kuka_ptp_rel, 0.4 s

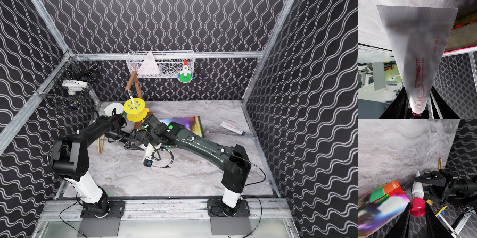R joints 57 100 93 -48 -3 -114, 247 78 214, 29 51 -81, 8 83 55, 27. L joints -8 102 71 -67 62 -72, 271 120 152, -18 -86 -48, 95 -28 15, 37. Camera -126 -70 867, 63 0 -78, -1 -100 -1

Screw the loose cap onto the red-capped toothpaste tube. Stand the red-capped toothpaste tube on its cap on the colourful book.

R: PTP_REL {A1 0.05, A2 0.73, A3 -0.35, A4 1.21, A5 0.02, A6 0.05}
R: GRIP(0.0)
L: GRIP(0.0)
